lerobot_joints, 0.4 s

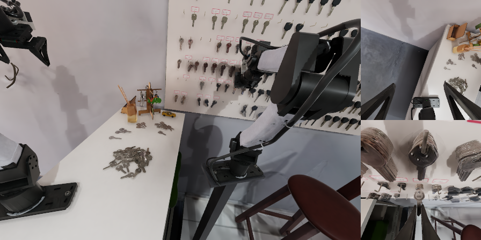R joints -25 63 53 -24 -1 -8, 321 -458 239, 76 -33 -56, -34 -94 10, 7. L joints 12 77 98 -86 6 11, 267 351 307, 45 0 -89, -1 -100 0, 92. Camera -261 11 415, 81 -25 -52, -23 -97 11
{"right_j1.pos": -25.4, "right_j2.pos": 63.2, "right_j3.pos": 53.2, "right_j4.pos": -24.3, "right_j5.pos": -1.2, "right_j6.pos": -7.8, "right_grip.pos": 7, "left_j1.pos": 12.0, "left_j2.pos": 76.7, "left_j3.pos": 98.0, "left_j4.pos": -85.7, "left_j5.pos": 5.9, "left_j6.pos": 11.3, "left_grip.pos": 100}

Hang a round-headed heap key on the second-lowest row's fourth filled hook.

{"right_j1.pos": -25.4, "right_j2.pos": 63.2, "right_j3.pos": 52.3, "right_j4.pos": -23.2, "right_j5.pos": -1.2, "right_j6.pos": -7.9, "right_grip.pos": 3, "left_j1.pos": 12.0, "left_j2.pos": 76.7, "left_j3.pos": 98.0, "left_j4.pos": -85.7, "left_j5.pos": 5.9, "left_j6.pos": 11.3, "left_grip.pos": 100}
